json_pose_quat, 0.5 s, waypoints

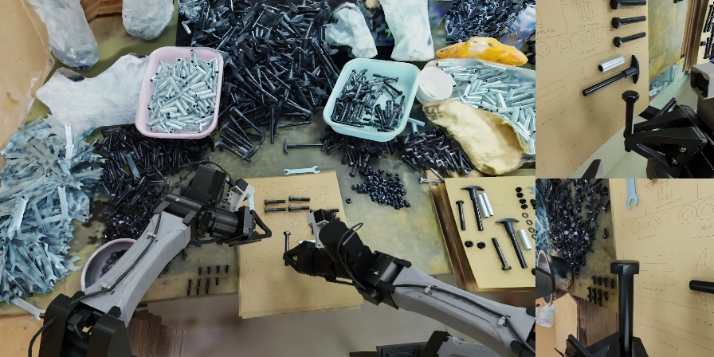R 243 -14 118, 34 68 -65, -5 -68 -73, 9. L 288 49 160, -8 -75 -66, -9 -65 76, 34. Camera 46 48 870, 48 -3 -88, -8 -100 -1
{"right": {"position": [0.243, -0.014, 0.118], "rotation": [0.389, -0.905, 0.093, -0.148], "gripper": 0.009}, "left": {"position": [0.288, 0.049, 0.160], "rotation": [0.415, 0.908, -0.055, -0.019], "gripper": 0.034}}

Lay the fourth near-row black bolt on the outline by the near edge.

{"right": {"position": [0.245, -0.009, 0.128], "rotation": [0.405, -0.897, 0.087, -0.154], "gripper": 0.000}, "left": {"position": [0.287, 0.046, 0.161], "rotation": [0.422, 0.905, -0.057, -0.023]}}
